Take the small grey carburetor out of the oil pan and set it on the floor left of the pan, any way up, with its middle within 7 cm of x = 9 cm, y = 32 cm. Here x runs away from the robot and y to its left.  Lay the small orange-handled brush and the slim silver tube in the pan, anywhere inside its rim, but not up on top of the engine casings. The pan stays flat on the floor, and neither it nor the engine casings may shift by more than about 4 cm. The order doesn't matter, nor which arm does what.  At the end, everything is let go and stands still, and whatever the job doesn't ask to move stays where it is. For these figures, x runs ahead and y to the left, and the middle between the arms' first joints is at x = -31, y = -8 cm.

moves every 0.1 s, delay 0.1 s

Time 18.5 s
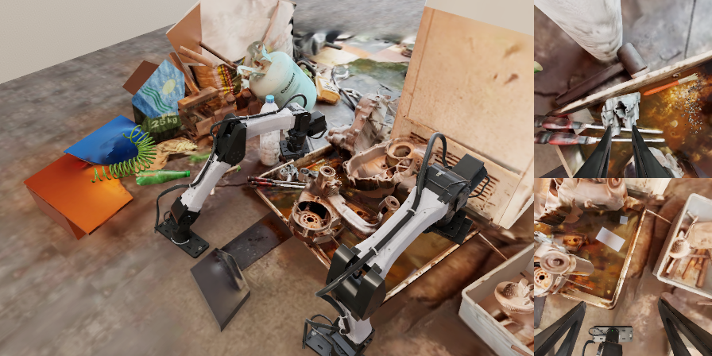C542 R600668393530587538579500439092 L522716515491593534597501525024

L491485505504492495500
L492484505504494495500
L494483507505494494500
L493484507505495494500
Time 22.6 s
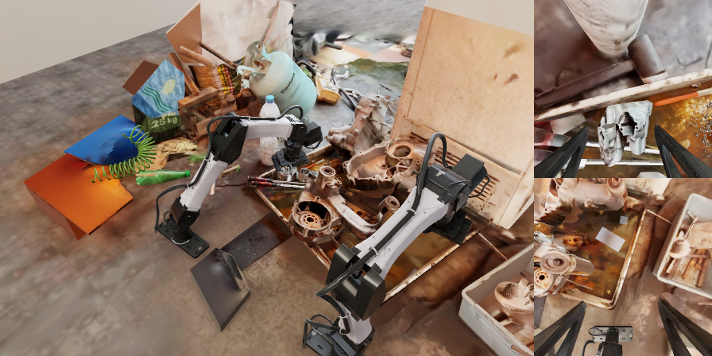C542 R600668393530588538579500439092 L520727515491593536594496535084

L500503503
L500503503
L501503504
L500505503
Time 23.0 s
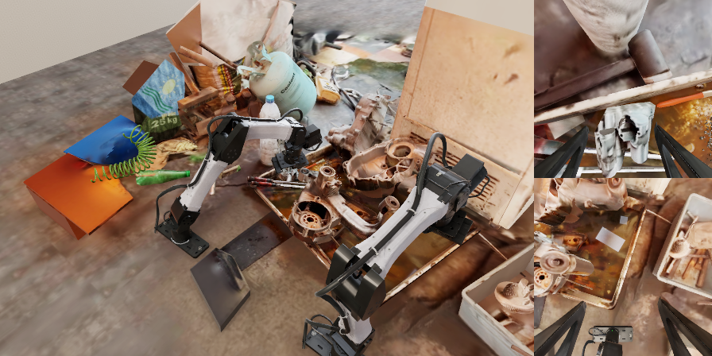C542 R600668393530588538579500439092 L520729515492593536594495535084

L500505503
L499503502
L500501503
L499501503
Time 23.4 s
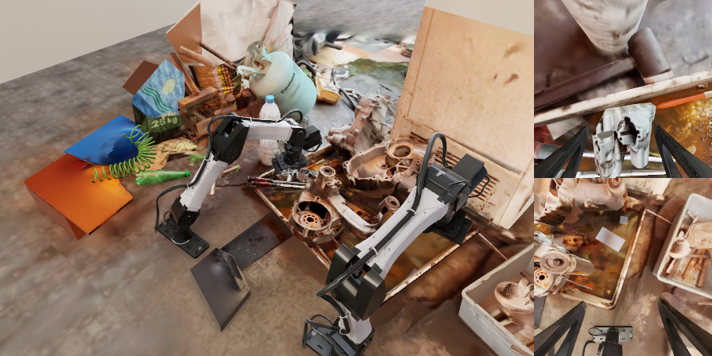C542 R600668393530588538579500439092 L520730516492593536594495535084

L500501503
L499501503
L499501503
L499501503
L500500503
L500500503
L500500503
L500500503
L500500503
L500500502
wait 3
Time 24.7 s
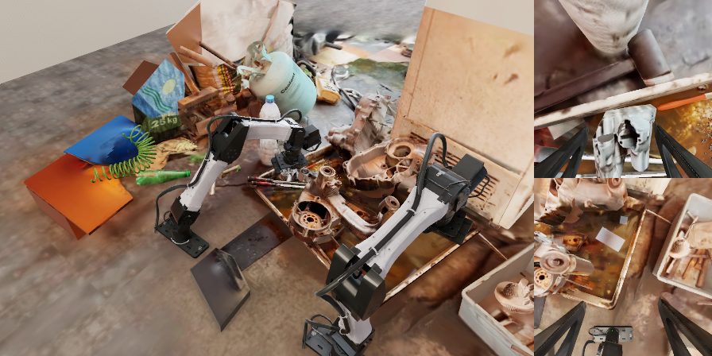C542 R600668393530588538579500439092 L520730516492593536594495534084

hold
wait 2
L500500500500501499460
L500500501500501499460
L498499500499500500460
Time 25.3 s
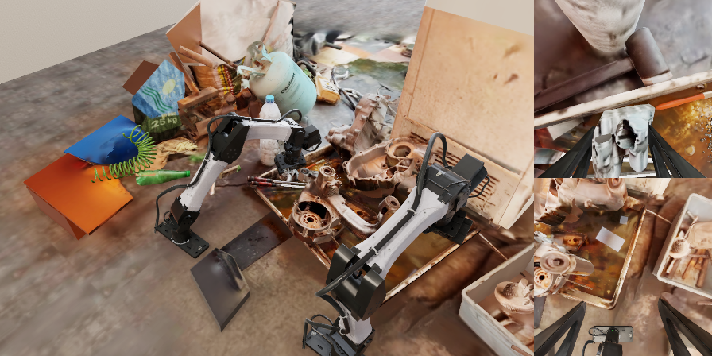C542 R600668393530588538579500439092 L520731516494593536594493533060

L497499499499500501460
L497499499499500501460
L497499499500500501460
L498499499
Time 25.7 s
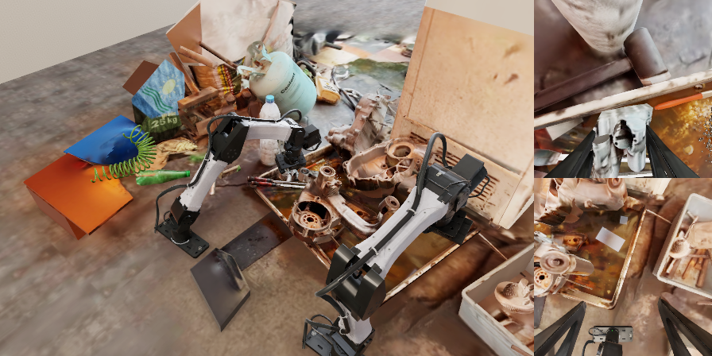C542 R600668393530588538579500439092 L521731517494593536594493533057

L497499499
L497499499
L497499499
L497499499
L497499499
L498499500
L498499500
L498499499
L498499500
L498499500
L498499499
L498499499
L498499499
L498499500
L498499500
L498499500
L498499500
L498499500
L498499500
L498499500
hold
L498499500
L498499500
hold
L498487500
L498474501
L500453502
L508433508503500496490
L512421511506501491490
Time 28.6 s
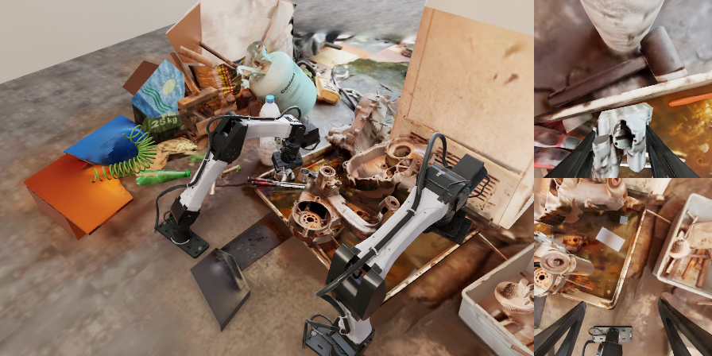C542 R600668393530588538579500439092 L515725514486594531594503533057

L507424508506502490490
L490447497504504493490
L481460491505506493490
L474466484504507493490
